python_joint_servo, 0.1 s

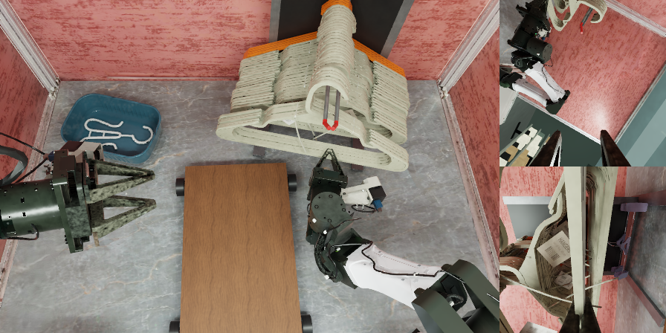R joints 36 92 35 52 47 94, 397 -168 193, 98 -19 -7, -7 1 -100, 5. L joints -6 68 105 -67 64 -89, 192 129 487, 26 -94 -23, 50 -7 86, 39. Camera 10 7 913, 45 -1 -89, -1 -100 1
right.servo_j([0.630, 1.597, 0.611, 0.901, 0.821, 1.635])
right.gripper.move(0.005)
left.servo_j([-0.111, 1.188, 1.828, -1.178, 1.122, -1.549])
left.gripper.move(0.039)

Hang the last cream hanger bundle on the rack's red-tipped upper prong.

right.servo_j([0.546, 1.702, 0.588, 1.091, 0.698, 1.611])
right.gripper.move(0.000)
left.servo_j([-0.111, 1.188, 1.828, -1.178, 1.123, -1.549])
left.gripper.move(0.040)
